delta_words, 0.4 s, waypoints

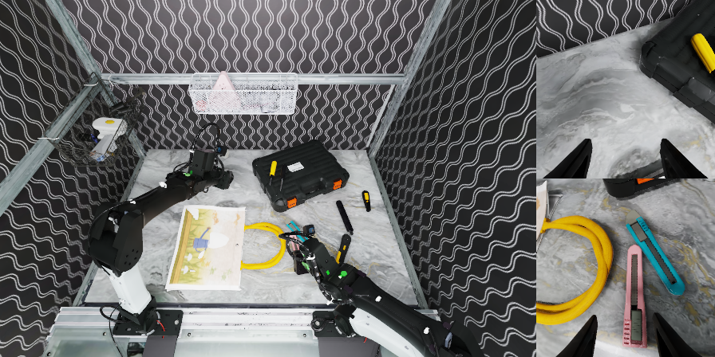R 108 811 321, -28 73 63, 96 17 22, 49. L -171 728 601, 28 67 69, 92 0 -39, 59. Camera 882, 0 78 62, 100 0 0

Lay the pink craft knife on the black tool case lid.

R left 3 down 55 away 20 tipnear 15 cw 2 tipright 13 L down 1 tipaway 0 open 1
